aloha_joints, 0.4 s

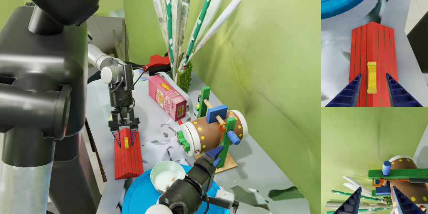R joints 6 -31 -1 -105 -126 34 -96, 429 -184 243, 82 57 0, 0 0 -100, 56. L joints -3 53 -41 -129 56 56 134, 158 66 57, -2 -62 -79, -100 3 0, 44. Camera 169 -611 851, 14 73 -67, 98 -19 0
[-0.061, 0.925, -0.712, -2.251, 0.972, 0.984, 2.342, 0.43, 0.107, -0.537, -0.011, -1.828, -2.196, 0.602, -1.679, 0.54]

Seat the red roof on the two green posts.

[-0.069, 0.918, -0.719, -2.245, 0.965, 0.986, 2.333, 0.00, 0.107, -0.537, -0.011, -1.828, -2.196, 0.602, -1.679, 0.54]
